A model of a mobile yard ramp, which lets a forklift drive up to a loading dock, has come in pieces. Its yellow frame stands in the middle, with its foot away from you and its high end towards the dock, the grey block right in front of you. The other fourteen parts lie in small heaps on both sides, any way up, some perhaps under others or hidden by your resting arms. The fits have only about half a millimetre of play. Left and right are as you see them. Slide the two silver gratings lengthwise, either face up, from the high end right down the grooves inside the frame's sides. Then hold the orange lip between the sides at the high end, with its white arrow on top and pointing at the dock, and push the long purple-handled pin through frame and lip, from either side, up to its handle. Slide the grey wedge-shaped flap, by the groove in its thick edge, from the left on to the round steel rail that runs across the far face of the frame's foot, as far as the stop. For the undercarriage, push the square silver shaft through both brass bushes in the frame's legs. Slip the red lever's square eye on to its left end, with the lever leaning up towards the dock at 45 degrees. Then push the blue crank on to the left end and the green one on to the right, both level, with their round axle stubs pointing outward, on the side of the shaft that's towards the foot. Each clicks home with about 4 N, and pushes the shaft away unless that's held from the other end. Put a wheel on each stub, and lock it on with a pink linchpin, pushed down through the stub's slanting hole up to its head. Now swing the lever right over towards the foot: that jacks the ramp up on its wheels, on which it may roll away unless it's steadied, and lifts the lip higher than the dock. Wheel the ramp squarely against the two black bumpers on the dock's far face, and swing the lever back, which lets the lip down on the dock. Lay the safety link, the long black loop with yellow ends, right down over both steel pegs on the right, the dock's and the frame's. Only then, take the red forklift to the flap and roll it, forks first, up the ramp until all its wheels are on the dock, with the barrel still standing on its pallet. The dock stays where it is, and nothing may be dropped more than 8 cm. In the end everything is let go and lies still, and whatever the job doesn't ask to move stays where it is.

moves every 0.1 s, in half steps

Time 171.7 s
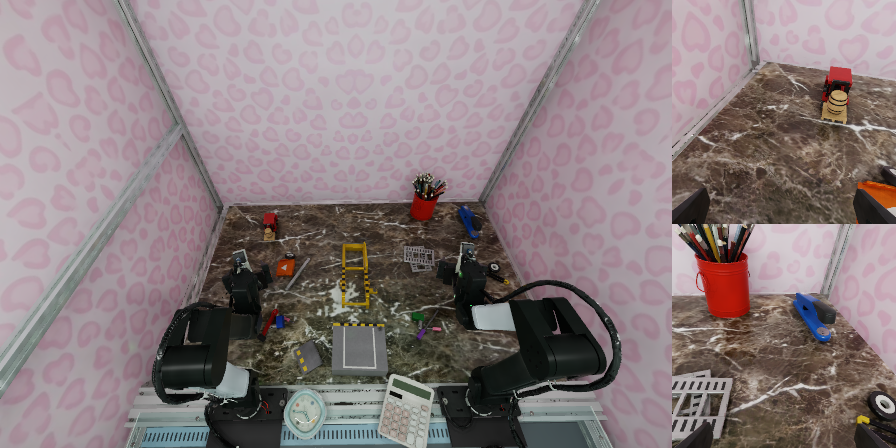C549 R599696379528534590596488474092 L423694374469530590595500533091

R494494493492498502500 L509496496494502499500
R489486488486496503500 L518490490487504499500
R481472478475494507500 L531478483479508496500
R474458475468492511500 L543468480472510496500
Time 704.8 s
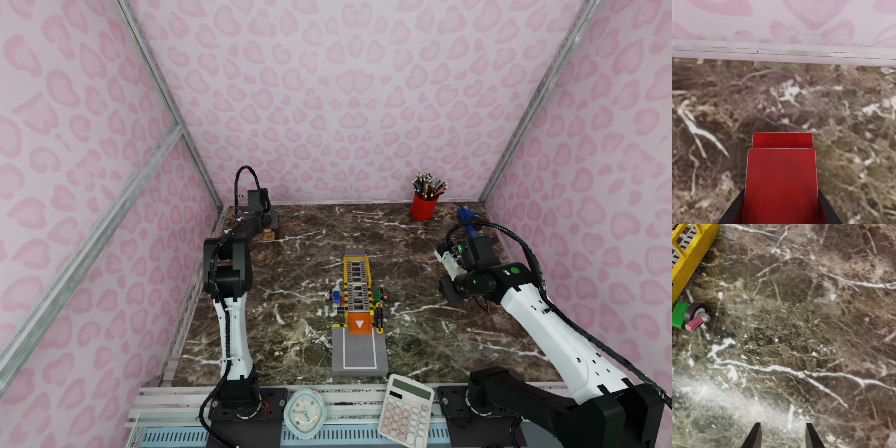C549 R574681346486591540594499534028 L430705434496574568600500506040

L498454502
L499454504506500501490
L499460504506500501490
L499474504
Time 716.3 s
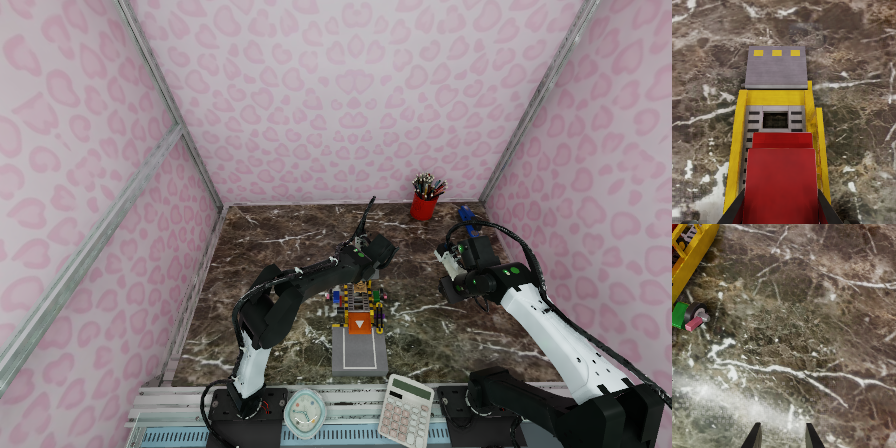C549 R574681346486591540594499534028 L516697374501583556600499499040

L485500470493502504490
L485500470493502504490
L486500474493502504490
L486502483493500504490
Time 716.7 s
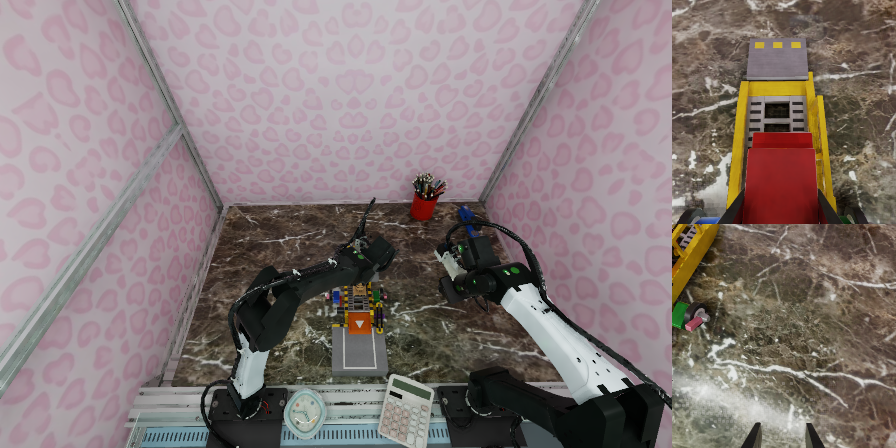C549 R574681346486591540594499534028 L515697371501584555600500498040

L490504492
L493504497
L496504499
L496504499
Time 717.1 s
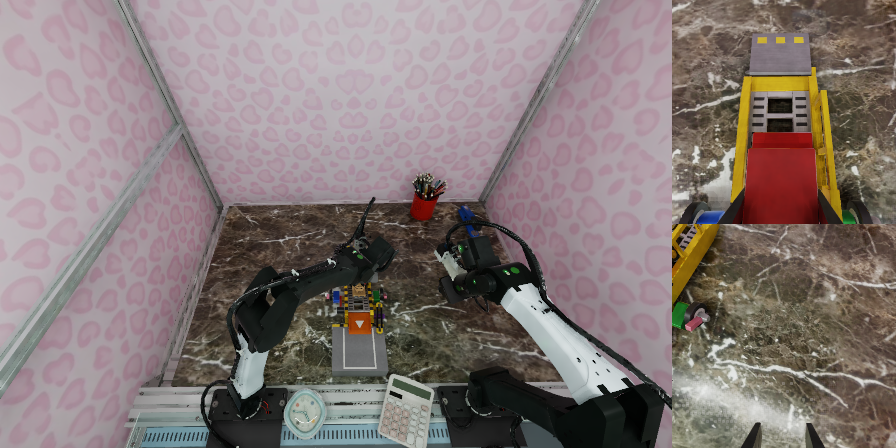C549 R574681346486591540594499534028 L514697370501584554600500498040

L496504499
L496504499
L498504498
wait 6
L497502495
L495500489
L494498481
L494496473
L498496462
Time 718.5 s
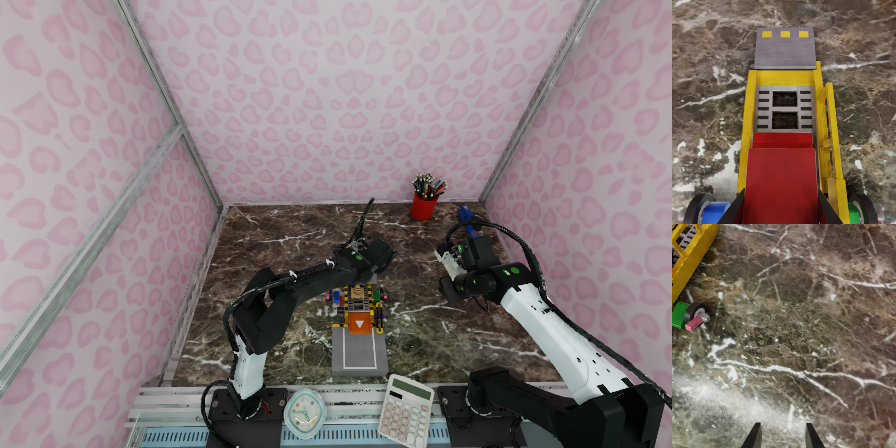C549 R574681346486591540594499534028 L513696367500585553600500499040

L501494457
L503494456
L503494456
L501494459
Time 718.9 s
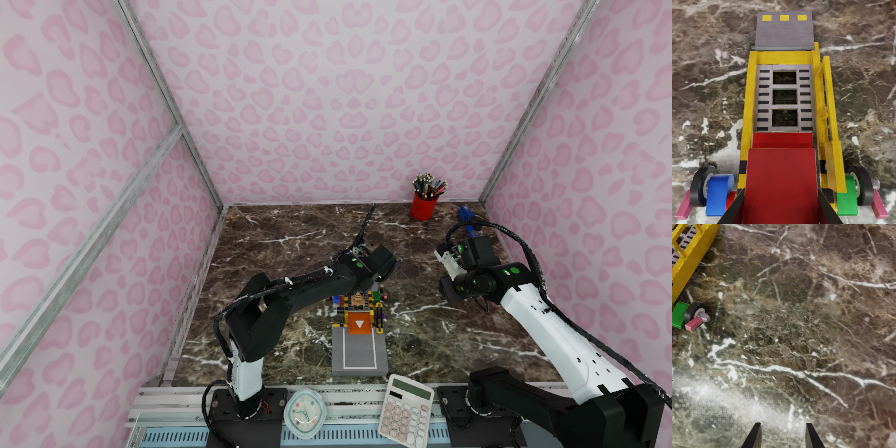C549 R574681346486591540594499534028 L513695361501585553600500498040

L501494459
L501494459502498500490
L501494459
L501494459
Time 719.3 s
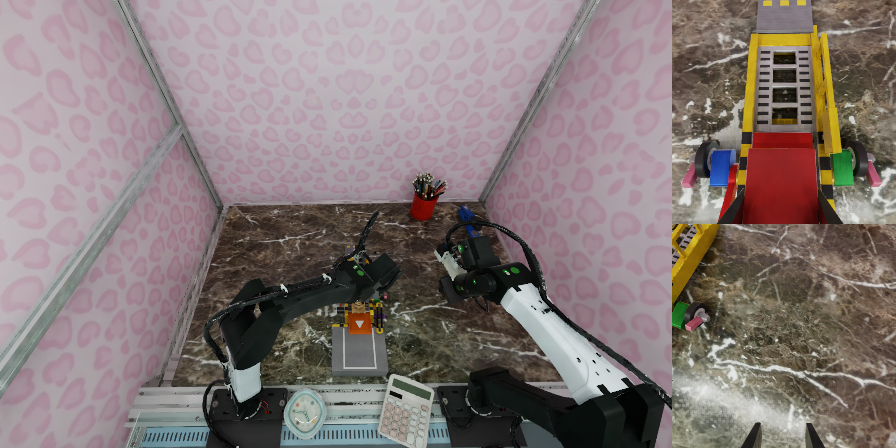C549 R574681346486591540594499534028 L513693354501585552600500499040

L501494459
L501494459
L501494459
L501494459
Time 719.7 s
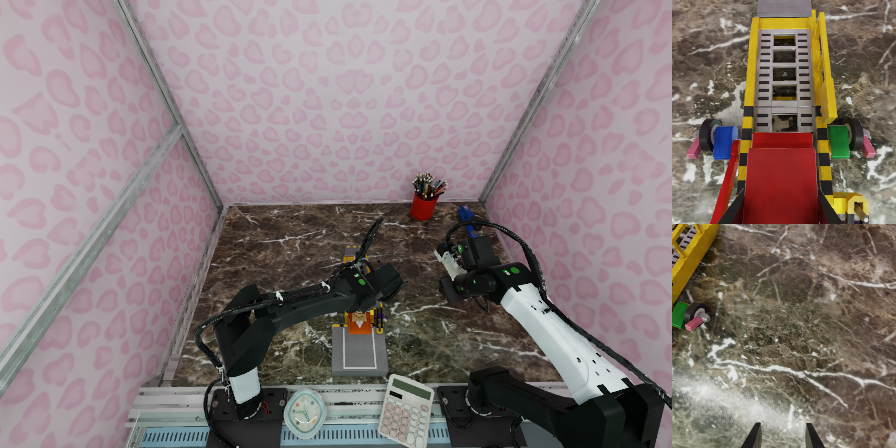C549 R574681346486591540594499534028 L513692347501585552600500499040

L501494459506498501490
L501496457512498499490
L500498455518498500490
L500498455524498499490
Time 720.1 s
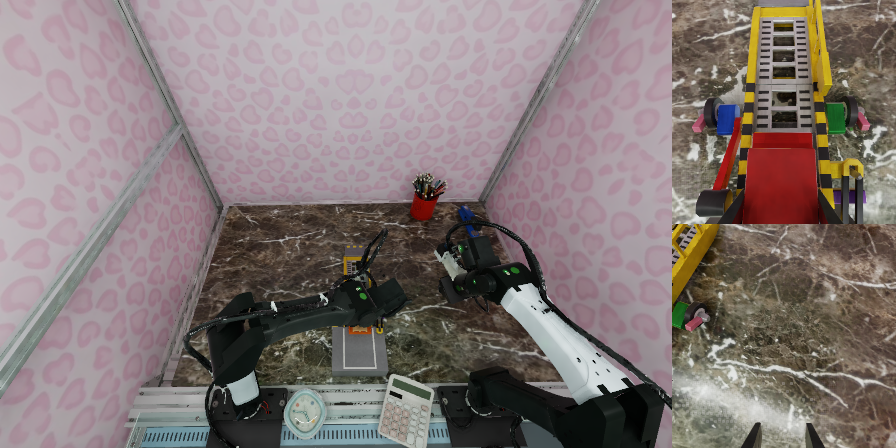C549 R574681346486591540594499534028 L513690340501583556600500498040

L501500457527498500490
L501500459529496500490
L501500459529496500490
L502502461522496499490
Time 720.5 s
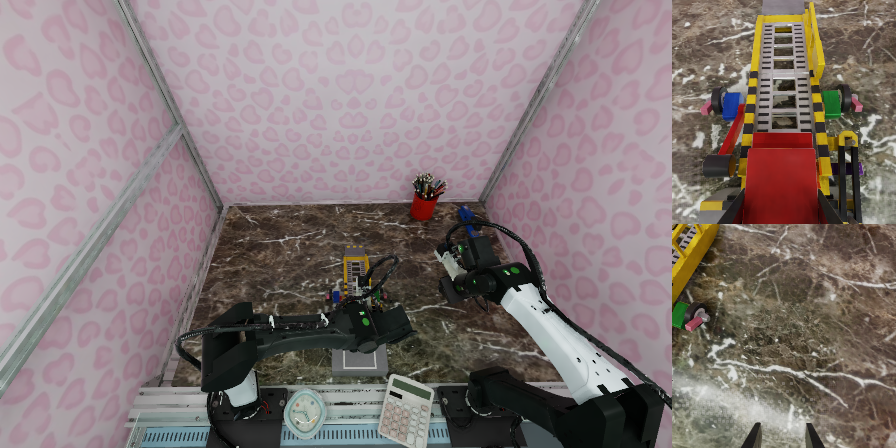C549 R574681346486591540594499534028 L513690332501575566600501498040

L500502463516496499490
L500504461518496496490
L499508457520496498490
L499508457516496499490
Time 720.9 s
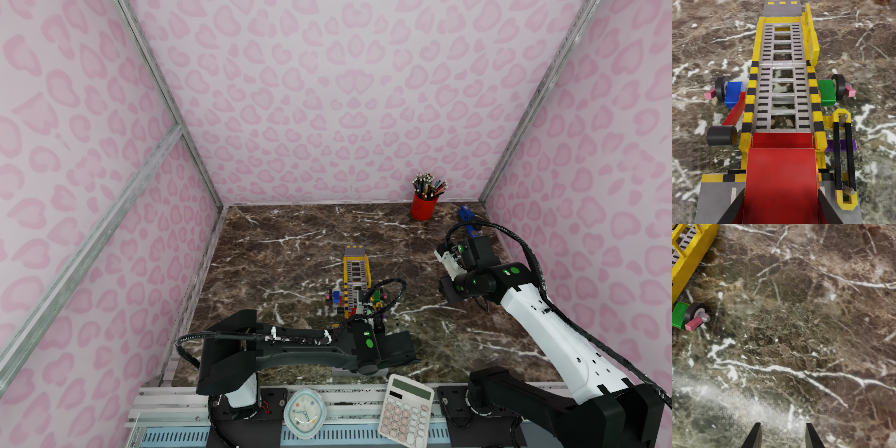C549 R574681346486591540594499534028 L513690324501570571600500498040

L498506462510496500490
L497506468508496500490
L498506470508496500490
L500506480509496502490
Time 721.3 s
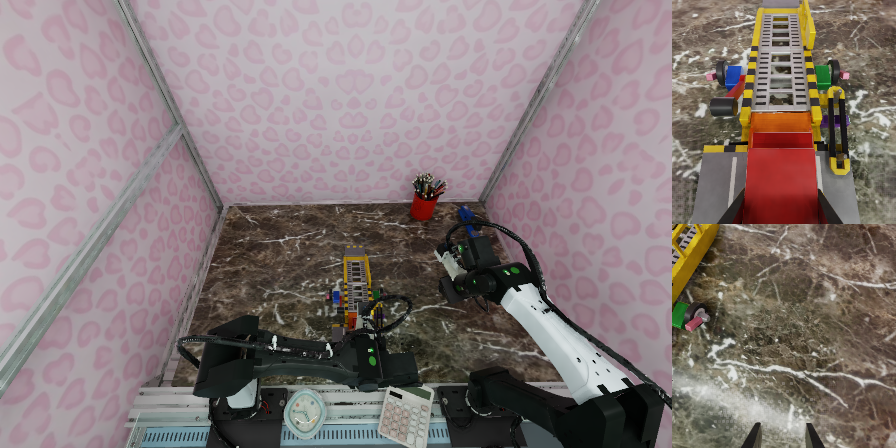C549 R574681346486591540594499534028 L513690318503570572600498498040

L501504484507496503490
L501504485507496503490
L501504484507498505490
L502504489507498505490
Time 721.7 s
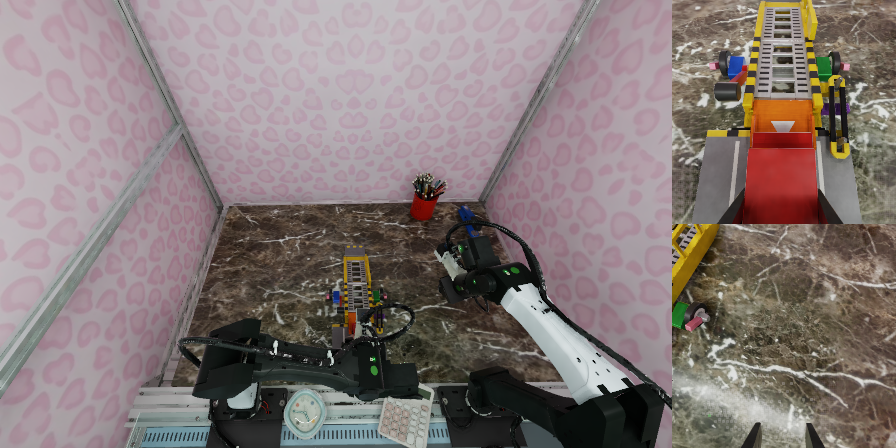C549 R574681346486591540594499534028 L513690314503570572600498499040

L504504491501498506490
L504504491497498505490
L506506489493500506490
L507504486495500503490
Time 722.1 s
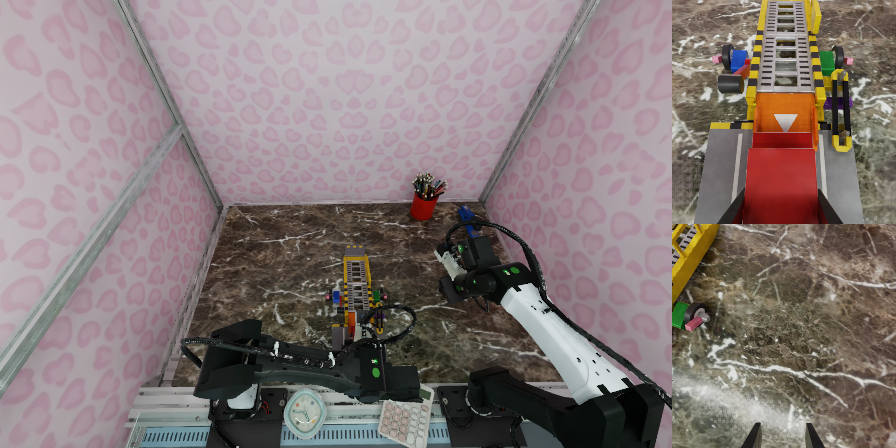C549 R574681346486591540594499534028 L512690313501571570600498500040

L507504484
L507504486
L508504492
L507504496
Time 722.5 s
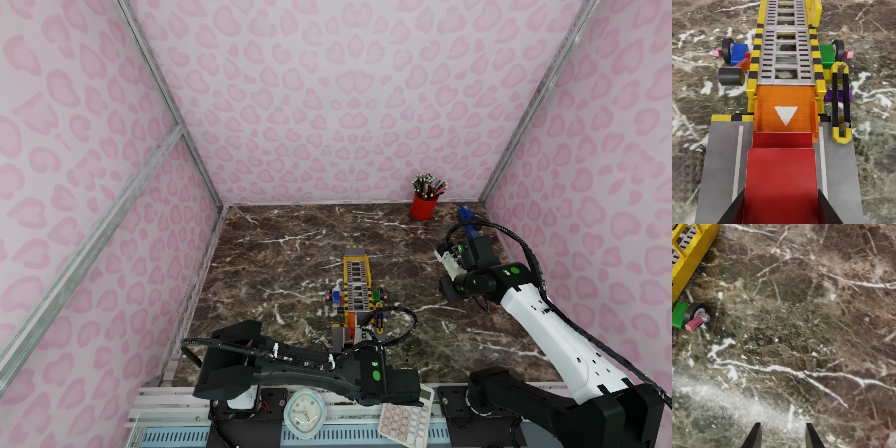C549 R574681346486591540594499534028 L512690311501572569600498500040

L508504498
L508504498
L508504498
L508504498
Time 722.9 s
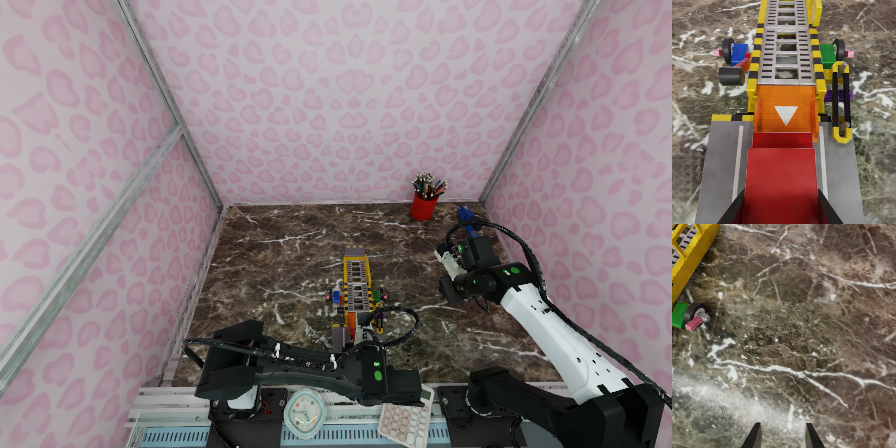C549 R574681346486591540594499534028 L512690311500572569600499500040

L506504499
L506502499
L506502501
L506502501
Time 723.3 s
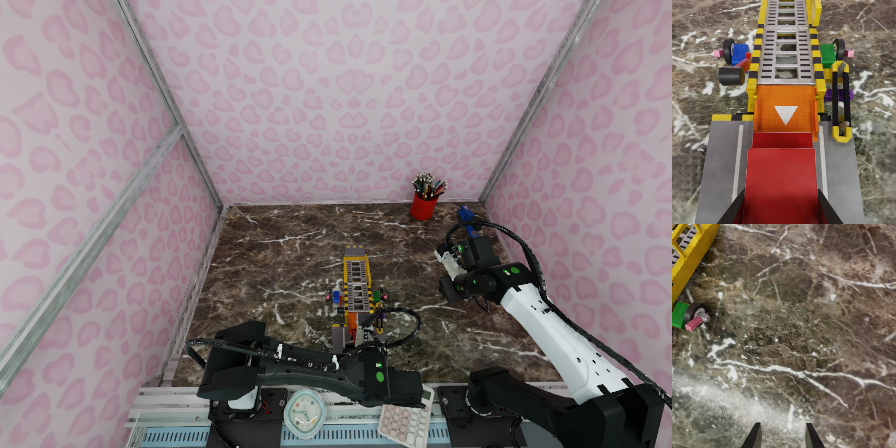C549 R574681346486591540594499534028 L512691311500572569600500500040

L504502501
L504502501
L504502499
L504502499
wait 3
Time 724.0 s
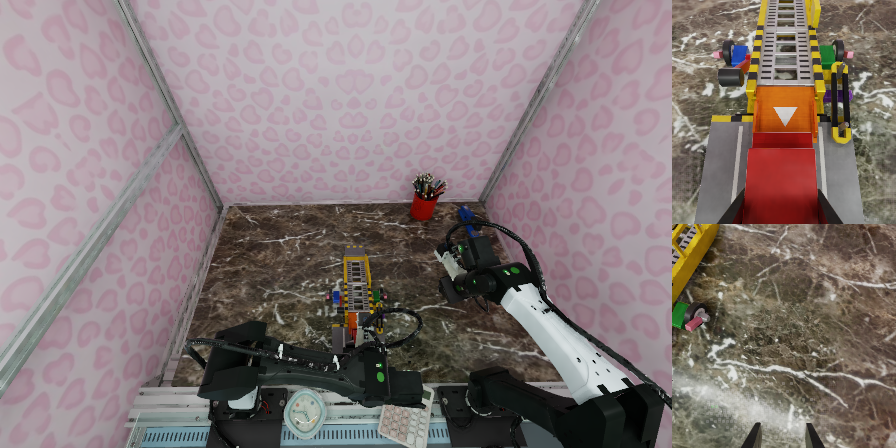C549 R574681346486591540594499534028 L513690311500571570600500500040

hold
hold
hold
L500500498500500500521
L500498498500500500521
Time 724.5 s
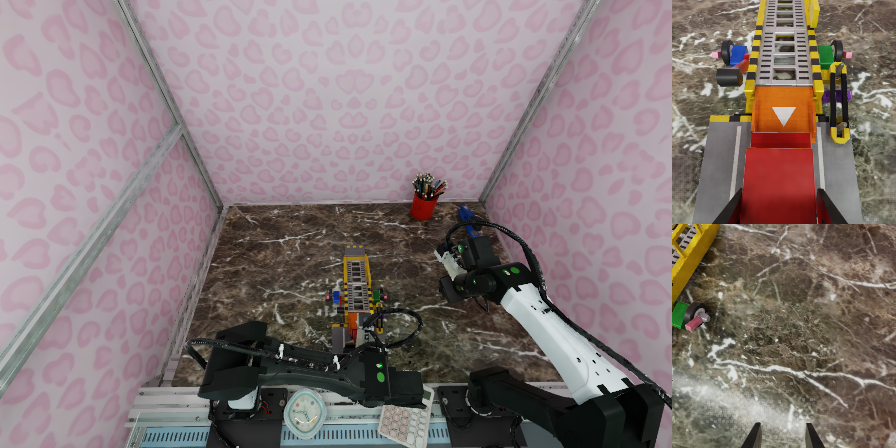C549 R574681346486591540594499534028 L513691311501571570600499500051

L498498498500500500516
L492494502
L488490503
L488488503
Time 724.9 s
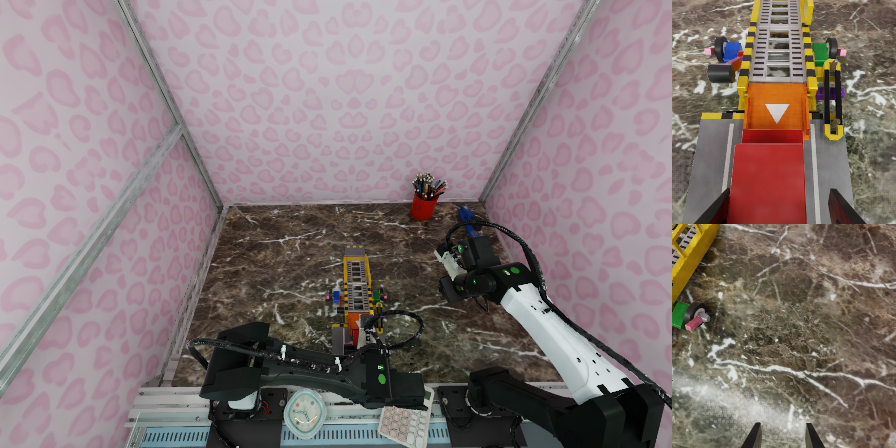C549 R574681346486591540594499534028 L514691311502571570600498499059

L488484501
L488480501
L487474499
L485472499
L483468498
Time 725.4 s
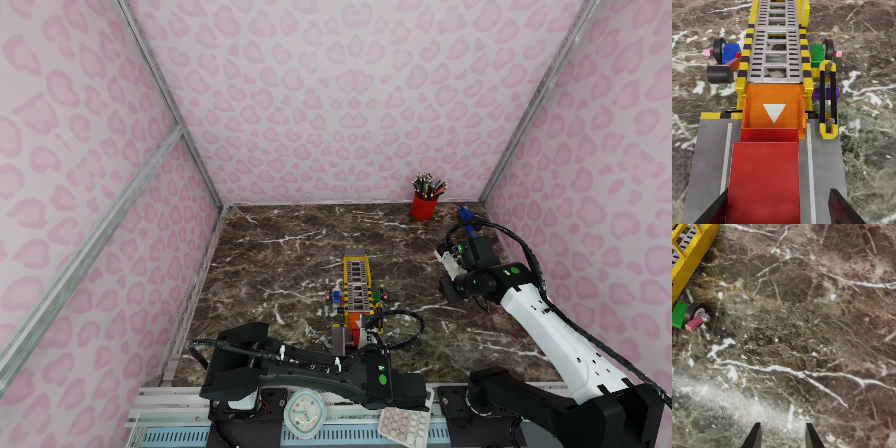C549 R574681346486591540594499534028 L515690310502571570600498499059

L481466498
L481458496
L481454496
L474446502
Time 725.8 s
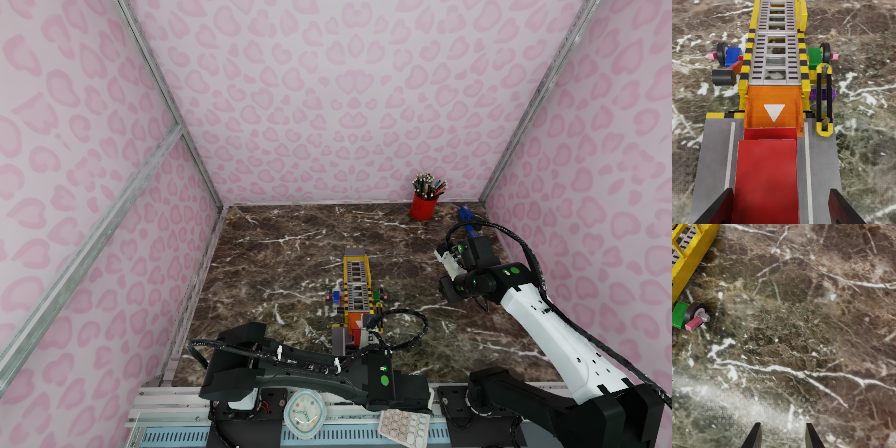C549 R574681346486591540594499534028 L515687309502572570600498499060

L465440508
L447428518
L430416527
L416412539
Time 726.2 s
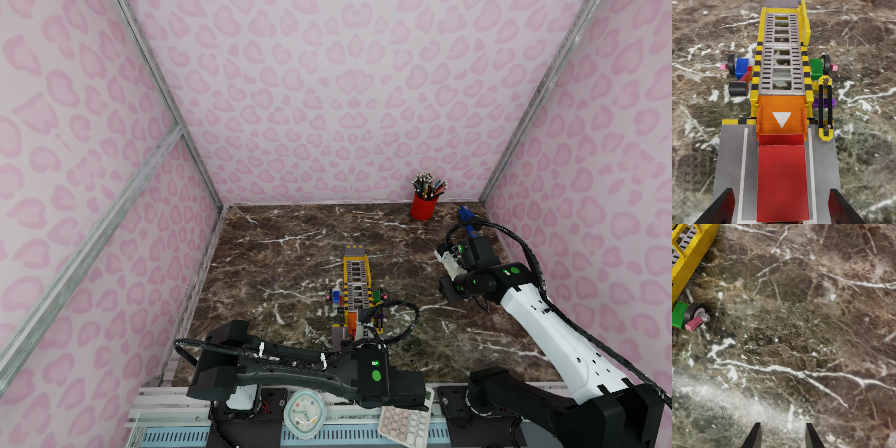C549 R574681346486591540594499534028 L512679310504572570600496499060

L406414547501496506500
L411428544500498510500
L418444536501500512500
L439464521501502514500
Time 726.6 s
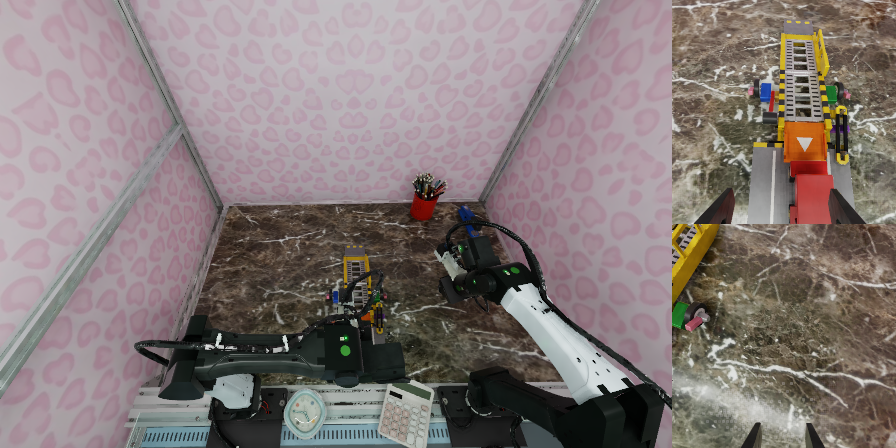C549 R574681346486591540594499534028 L502669316503571570600495501060

L457478511501502512500
L468486505500502510500
L473488506500502508500
L475488506499500506500
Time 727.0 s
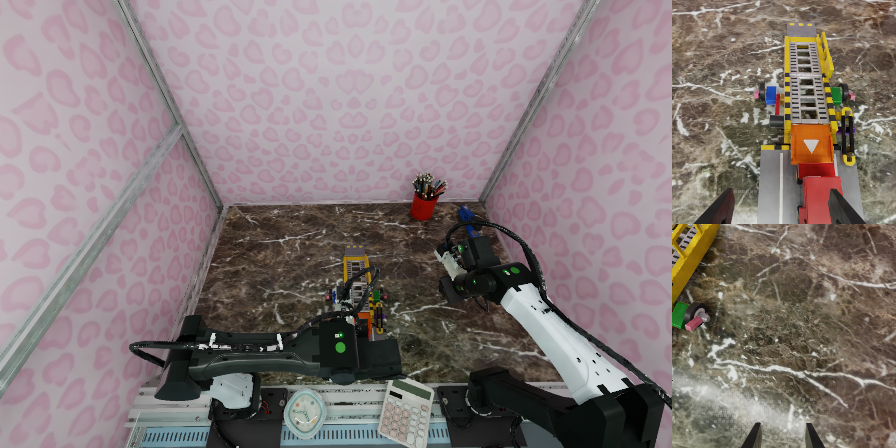C549 R574681346486591540594499534028 L501668317502571570600498500060

L475488506
L477490505
L482490502
L490496500
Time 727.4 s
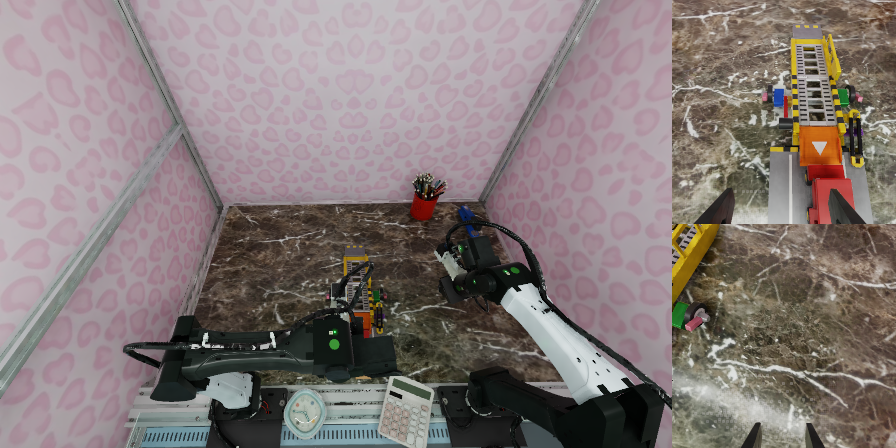C549 R574681346486591540594499534028 L498666317501571570600499500060

hold
hold
hold
hold
